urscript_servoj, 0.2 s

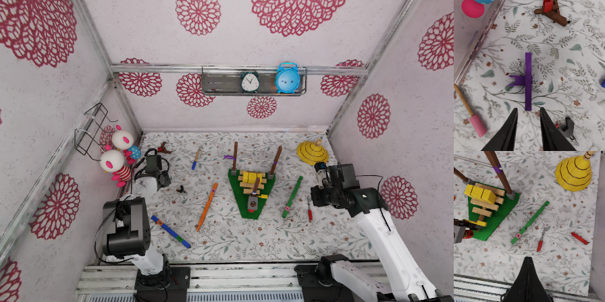R joints 7 61 62 -62 -2 -1, 248 -271 206, 49 7 -87, 15 -99 0, 0. L joints 7 97 56 -20 -9 -16, 387 380 63, 46 21 -86, 40 -92 -1, 35. Camera -93 83 909, 62 -3 -79, -2 -100 2
servoj([0.1189, 1.0616, 1.0808, -1.0818, -0.0268, -0.0098]) # right
rq_move(255) # right
servoj([0.1176, 1.6925, 0.9803, -0.3562, -0.1539, -0.2744]) # left
rq_move(159) # left

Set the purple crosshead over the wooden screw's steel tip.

servoj([0.1327, 1.7809, 0.9776, -0.2367, -0.1326, -0.2464]) # left
rq_move(161) # left
